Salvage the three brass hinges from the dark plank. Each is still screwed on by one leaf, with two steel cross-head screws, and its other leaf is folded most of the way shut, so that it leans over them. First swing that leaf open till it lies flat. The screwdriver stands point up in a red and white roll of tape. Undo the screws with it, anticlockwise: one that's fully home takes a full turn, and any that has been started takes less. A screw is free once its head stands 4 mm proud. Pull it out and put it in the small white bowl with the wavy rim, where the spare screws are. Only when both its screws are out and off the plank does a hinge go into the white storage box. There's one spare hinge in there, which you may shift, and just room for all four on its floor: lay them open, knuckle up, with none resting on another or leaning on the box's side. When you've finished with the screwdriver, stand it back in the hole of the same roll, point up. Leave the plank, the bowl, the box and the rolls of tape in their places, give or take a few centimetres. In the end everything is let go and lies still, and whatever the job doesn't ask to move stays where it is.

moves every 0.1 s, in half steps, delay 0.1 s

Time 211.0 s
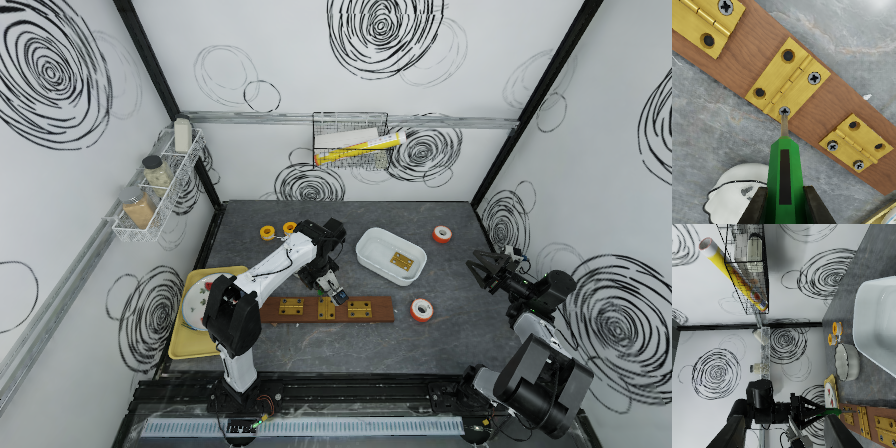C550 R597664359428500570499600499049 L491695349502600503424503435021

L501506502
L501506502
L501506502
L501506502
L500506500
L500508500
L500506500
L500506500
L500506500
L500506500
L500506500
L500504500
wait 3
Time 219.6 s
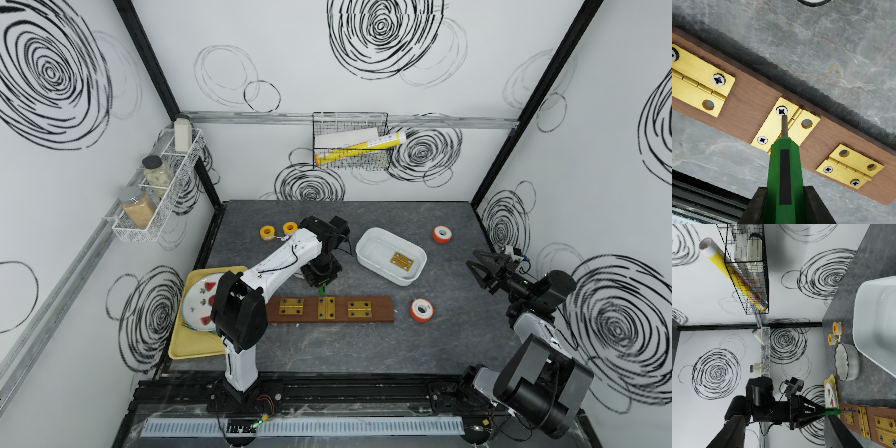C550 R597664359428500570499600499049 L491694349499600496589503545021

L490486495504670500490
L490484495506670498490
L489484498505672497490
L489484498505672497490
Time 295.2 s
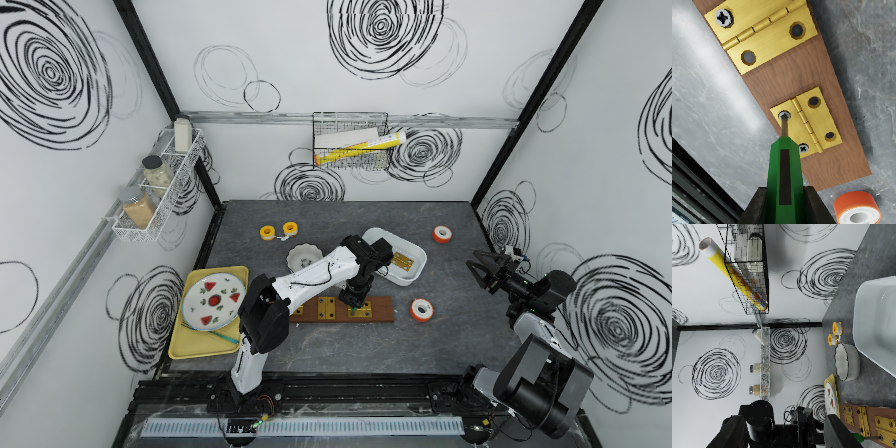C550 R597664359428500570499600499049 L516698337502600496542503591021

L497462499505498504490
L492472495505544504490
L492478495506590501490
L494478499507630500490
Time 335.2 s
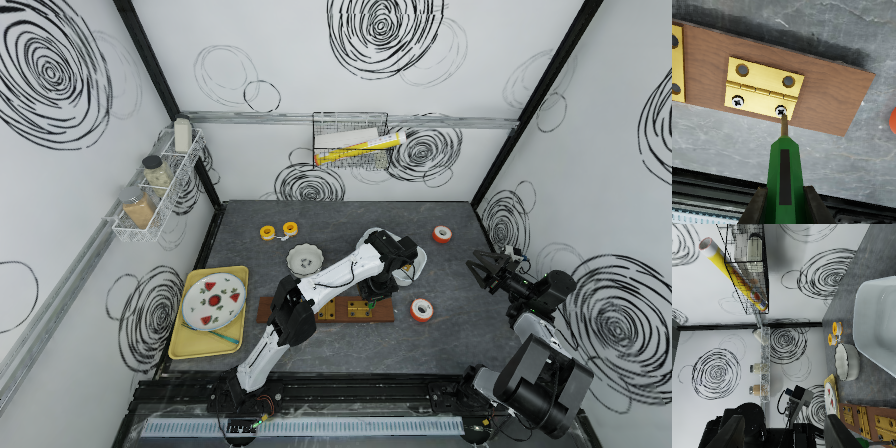C550 R597664359428500570499600499049 L529695338498600496598503518021

L493484500504656500490
L493484500504656500490
L493476504508614497490
L493468512510572494490
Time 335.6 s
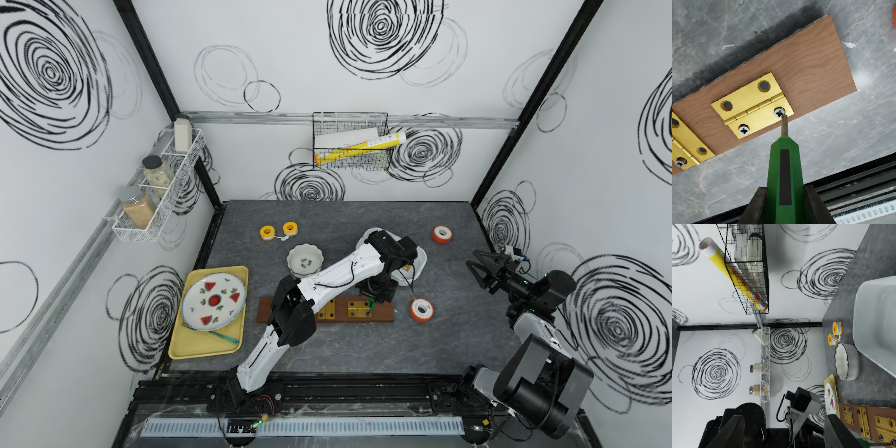C550 R597664359428500570499600499049 L529695339498600497586501449021

L494452523515542483490
L494436535519528474490
L495424541523524462490
L499410546526522452490
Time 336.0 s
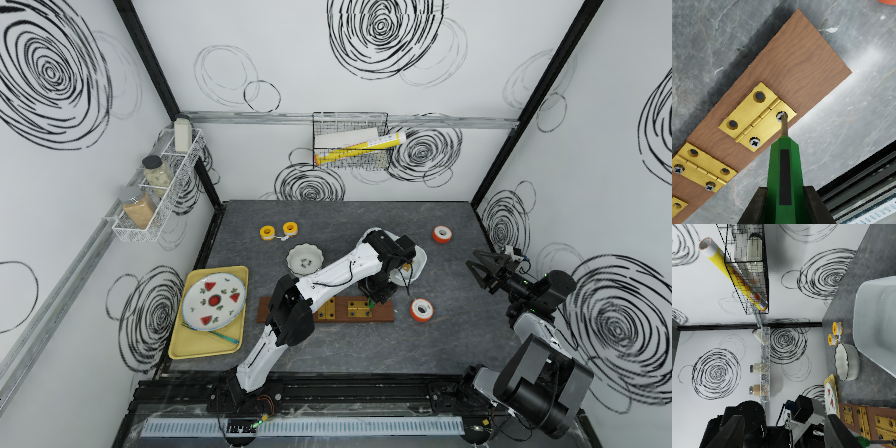C550 R597664359428500570499600499049 L529694341500600499571499430021

L504414543527524447490
L510422541528524444490
L514436543528524444490
L516440547530524443490
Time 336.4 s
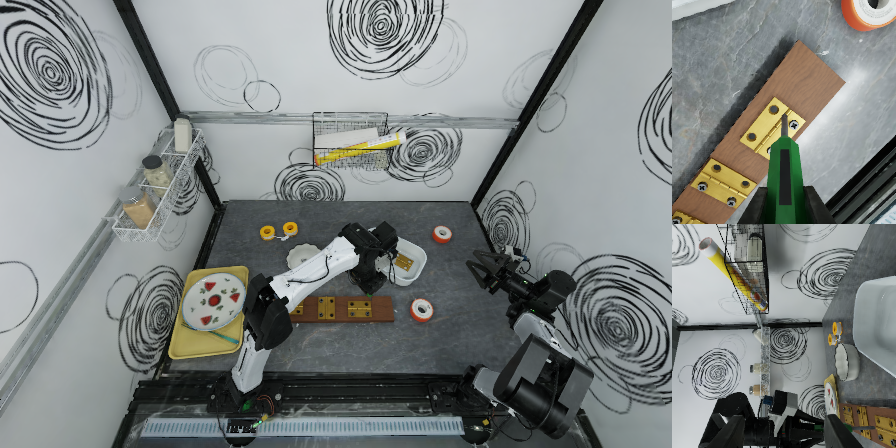C550 R597664359428500570499600499049 L526688346519598505564491424021

L516438551532524439490
L516432551535524437490
L519426552537524436490
L522418552539526435490
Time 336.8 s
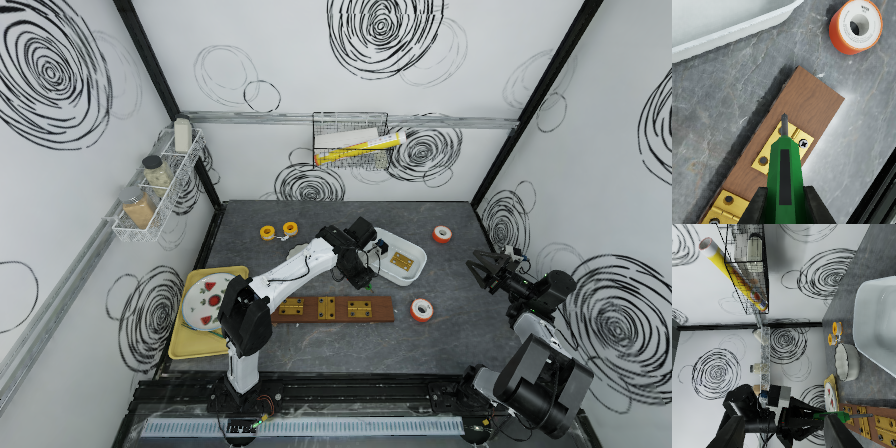C550 R597664359428500570499600499049 L524688351539592508556484419021

L524416551540526434490
L521418551540526434490
L519416547540526434490
L518410546540526434490
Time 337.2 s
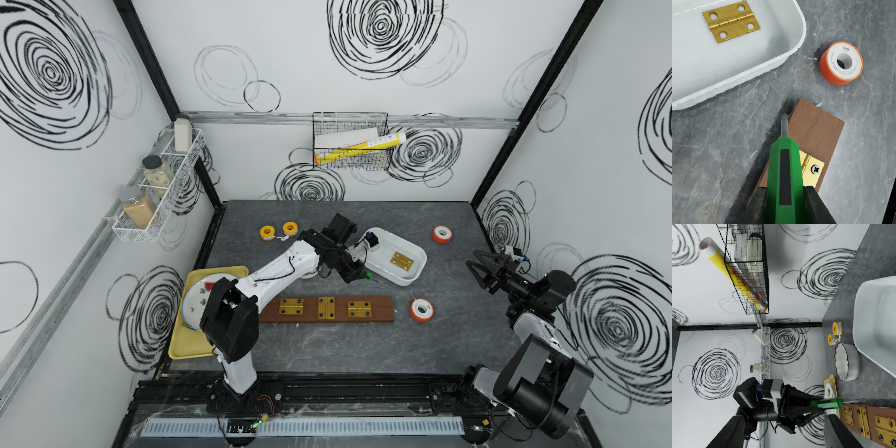C550 R597664359428500570499600499049 L523687358560579512546479414021

R488502500 L516406544543528434490
R477502501 L515402542545528433490
R449504502 L513400539546528435490
R425506501 L509402537544528436490
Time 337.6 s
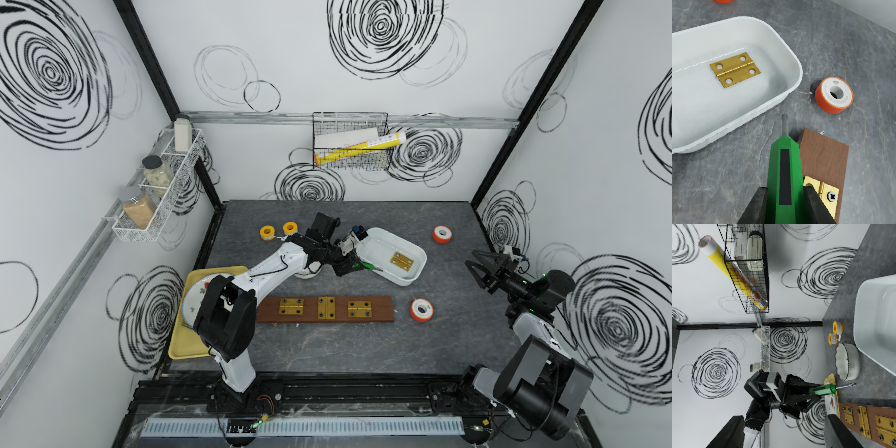C550 R595664359428500569499600499049 L523685365578561513534476409021

R440508503 L512410526539522449490
R445510507498506501506 L510422522536522453490
R444514512497510499506 L510434520535522454490
R443514511496508500500 L506446520529520460490
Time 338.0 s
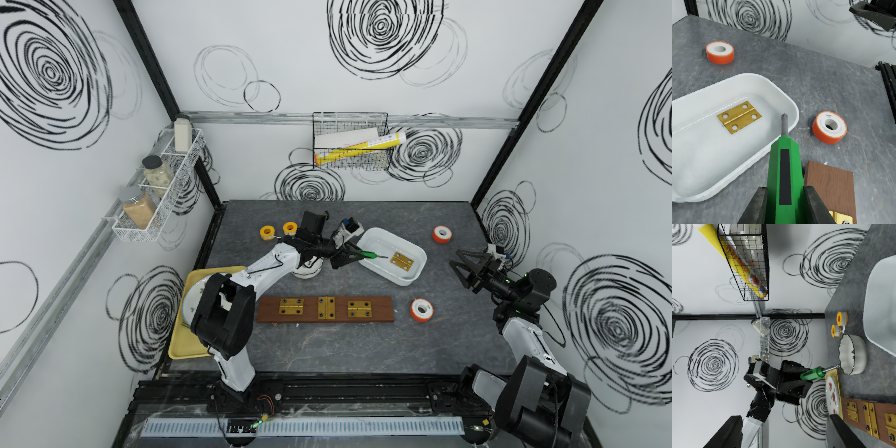C550 R583664358426500567500600500053 L524678369590541513522481404021

R439512508497510499500 L509448518529518460490
R439512513497512499500 L515442512531518456490
R444516512497512499500 L516442506531518459490
R442514513497512499500 L521440503529516460490
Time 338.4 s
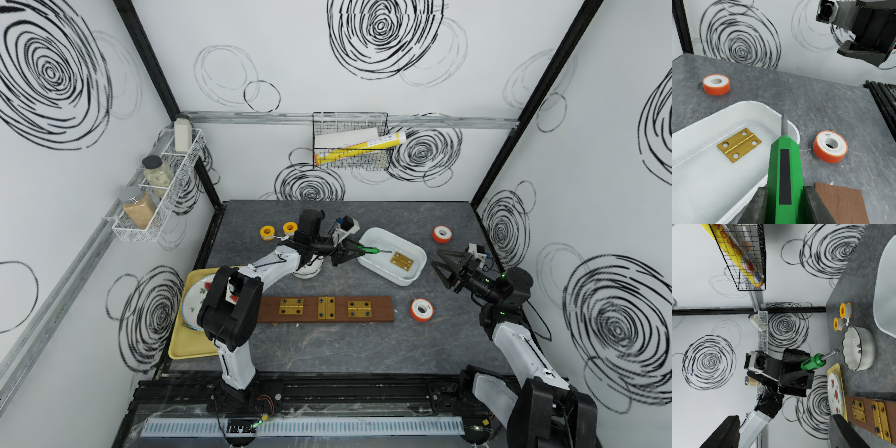C550 R570665358424500565500600499054 L525677372596525509513484402021

R441514516499514498500 L527436502530516462490
R448512515499512498500 L524436496528514465490
R448512515502514499500 L521440496525510472490
R444512517502516499500 L521444489524510478490
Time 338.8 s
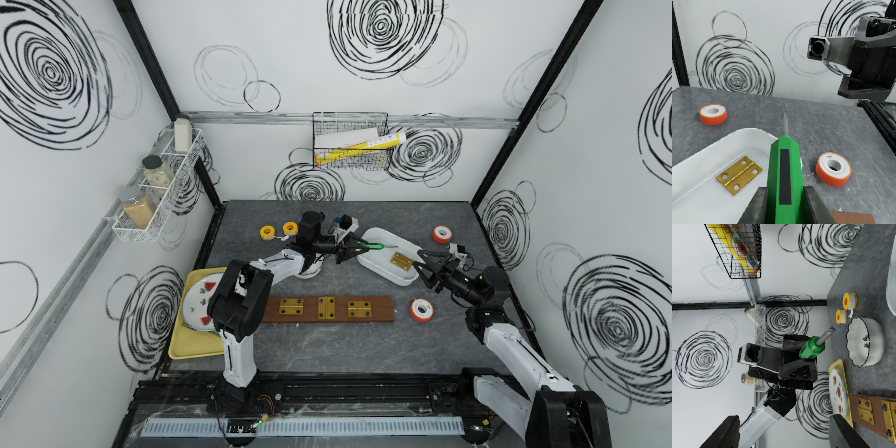C550 R558665359424501565500600498054 L528675375599511506508488401021

R455512515502514499500 L518450488520508483490
R472506516502512499500 L512458490517506486490
R486498519504514500500 L506462491515504490490
R485496521504512500500 L503464493516502492490
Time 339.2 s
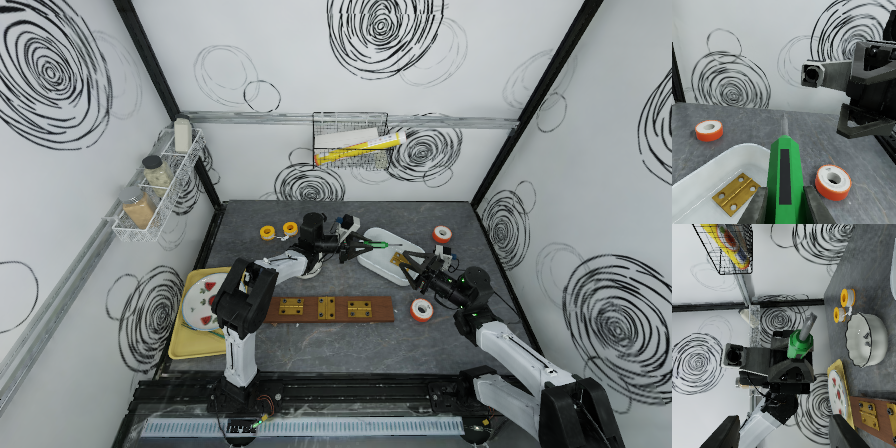C550 R549668359425503566500600496054 L530672374600506504505491401021

R481492522507508500500 L503466493515502493490
R473484536507506500500 L503466493515502493490
R467474548510506501500 L503466493515502493490
R468466542514504503500 L503466493515502493490
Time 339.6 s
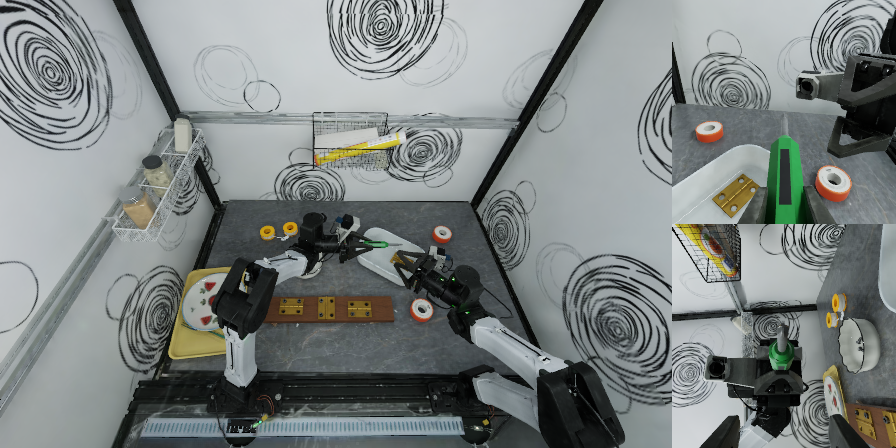C550 R545672363427507568502600492054 L531672374600505504505491400021

R473464539516504502500 L503466493515502493490
R478466533514506503500 L503468493513502494490
R477466531514504503500 L501474494511502495490
R479468526514504503500 L500478496507502496490
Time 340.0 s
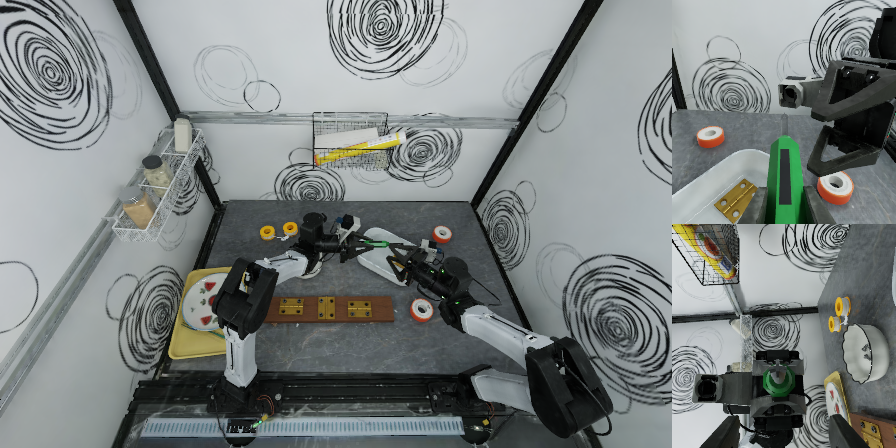C550 R541671368427506568502600493054 L531671374600504504504494400021

R484472522511504502500 L500478496507502496490
R487472520511502502500 L499480498505500497490
R487472520511502502500 L499482498
R484474520511502502500 L499484498
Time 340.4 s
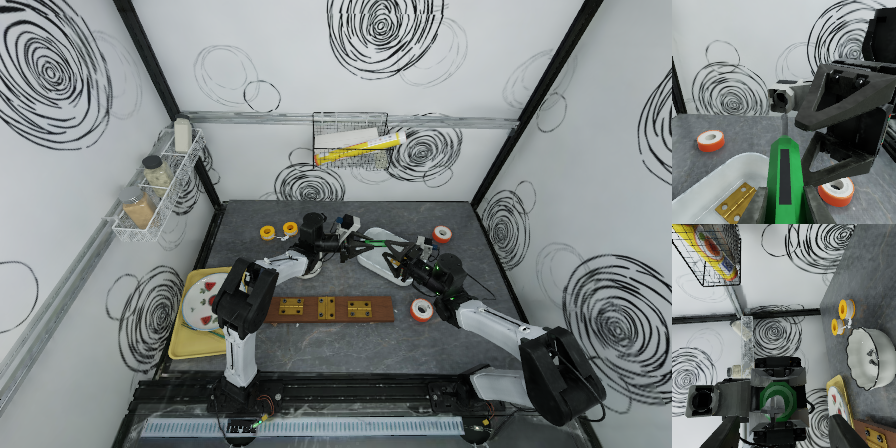C550 R538670370428506569502600494054 L531670373600503503503496400021

R483476518511502502500 L499484498
R486474516511502502500 L499484498
R491474513511502502500 L499484498
R497472509511502502500 L499486498
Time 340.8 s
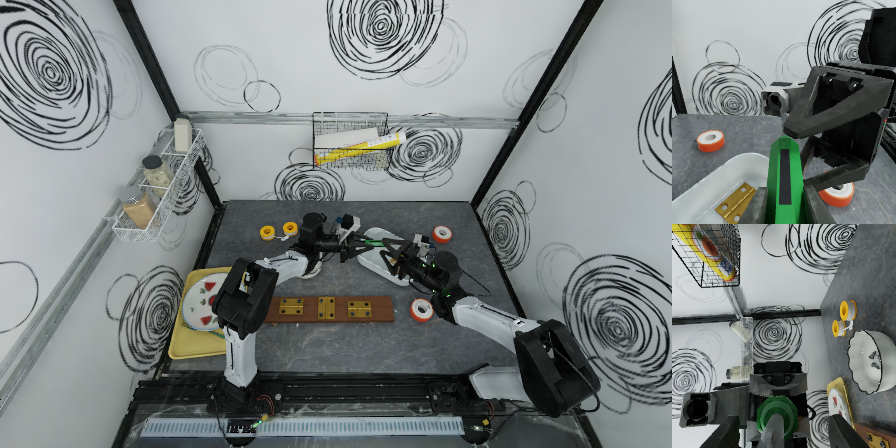C550 R537671372428506569502600494054 L531670373600503503503496400021

R495474508511502502500 L499486498
R495476508511502502500 L499486498
R495476508508502502500 L499486498
R494476506508500502500 L499486498
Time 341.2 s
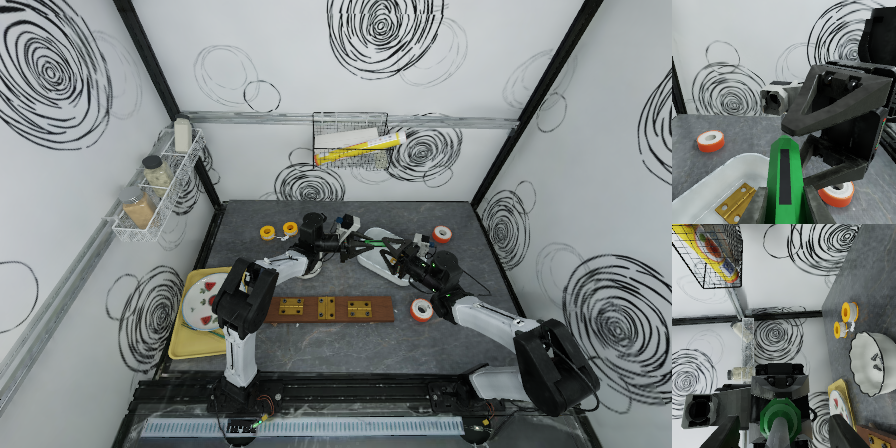C550 R537670372428505569502600495054 L531670373600503503503496400021

R494478506508500502500 L499488498
R496480505508500502500 L500492500
R496480505508500502500
R496480505508500502500
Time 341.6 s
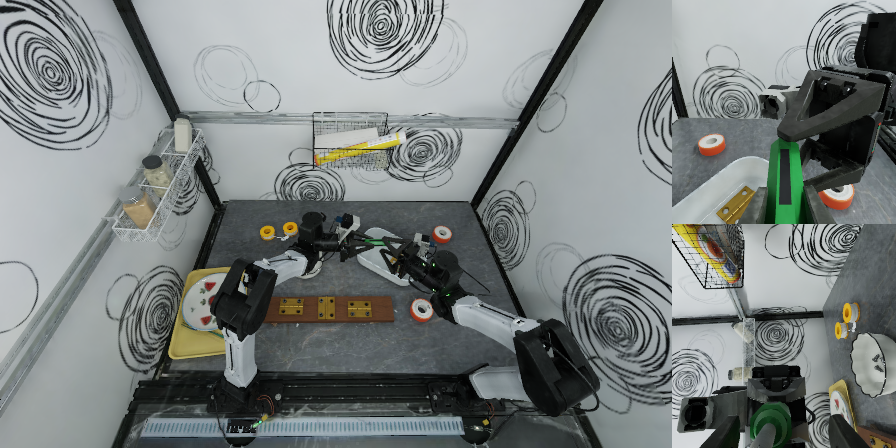C550 R537670373428505569501600495054 L531668373600502503503497400021

R496480505508500502500
R496480505508500502500
R495480503508500502500
R496482505508500502500
R495486503
R497490502
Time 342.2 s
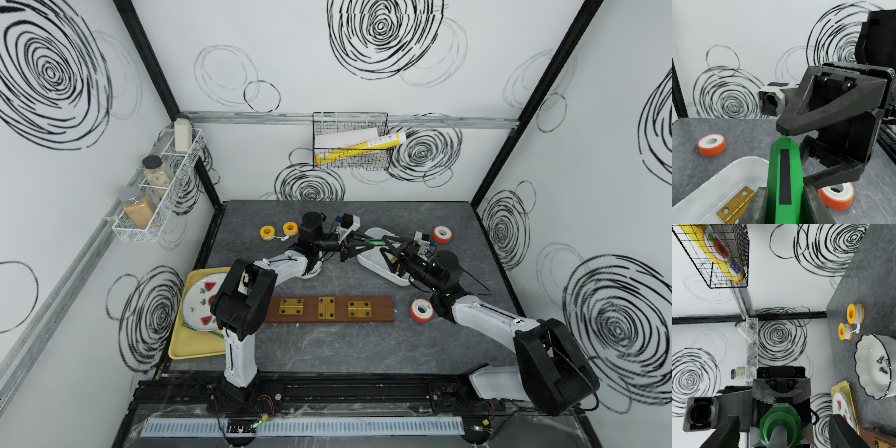C550 R537668373428503569501600497054 L531668373600502503503497400021

R497492502
R497492502
R497492502
R497492502
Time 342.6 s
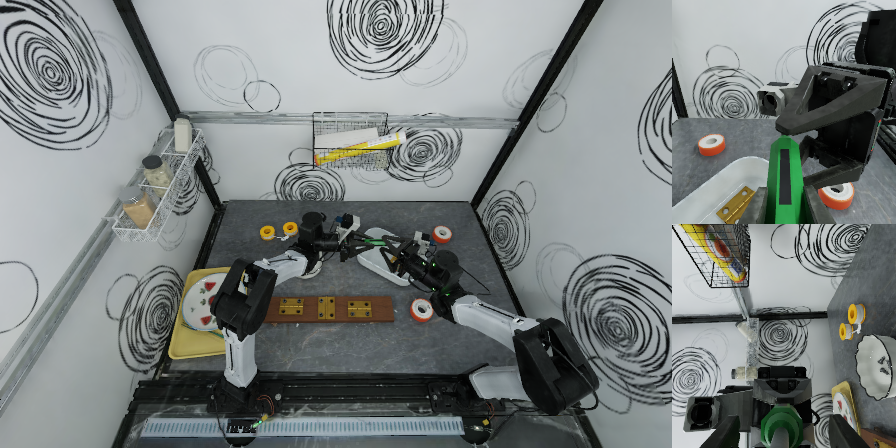C550 R536668373428502569501600497054 L531668373600502503503497400021

R498492501
R498492501
R499494503
R499494503
R499494503
R499494503
R499494503
R500496500
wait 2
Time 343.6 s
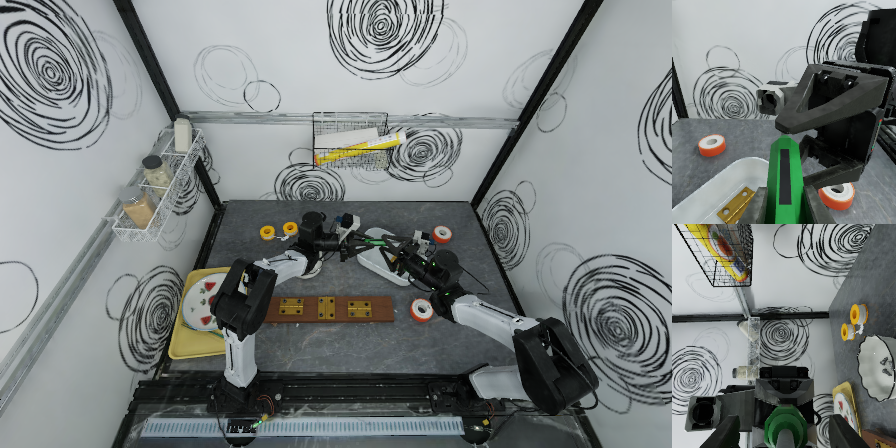C550 R536668373428502569501600498054 L531668373600502503503497400021

hold
R499500503500502500495
R497502507500502500495
R497502507500500500479
R499500506500500500481
R499498503500500500490
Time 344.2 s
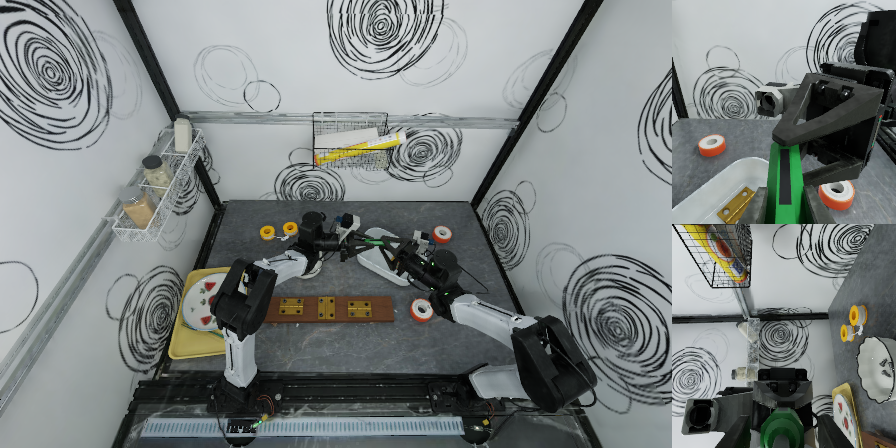C550 R536668374428502570501600498037 L531668373600502503503497400021

R500496500
R500496500
hold
R500496500500500500468
R500496500500500500468
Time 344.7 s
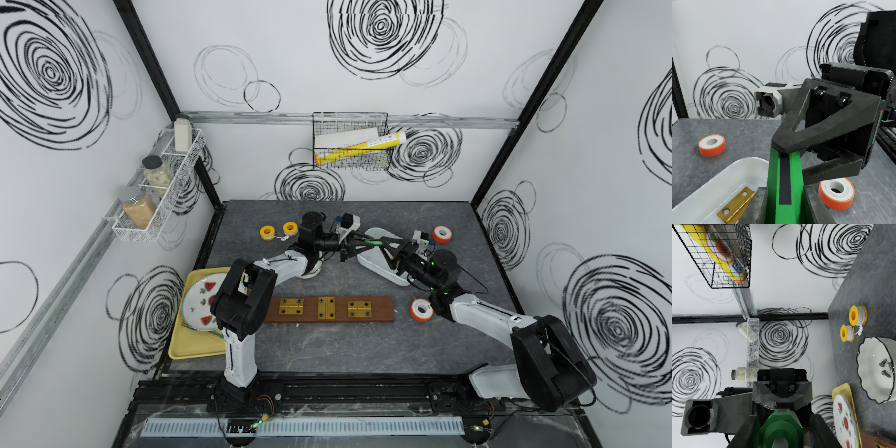C550 R536668374428502570501600498026 L531668373600502503503497400021

R500498500500500500480
R500498500500500500480
R500498500500500500480
L500500500500500500524
L500500500500500500524
L500500500500500500521
